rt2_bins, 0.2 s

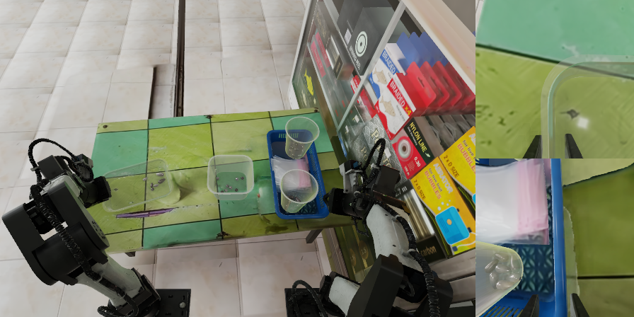R 268 -270 76, 52 24 -82, -1 -96 -29, 26. L 310 409 31, 47 -4 -88, 32 -93 21, 18. Camera -80 17 825, 54 -2 -84, -1 -100 2

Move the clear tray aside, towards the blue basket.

0 128 128 128 128 128 128 185 129 129 131 127 128 129 255
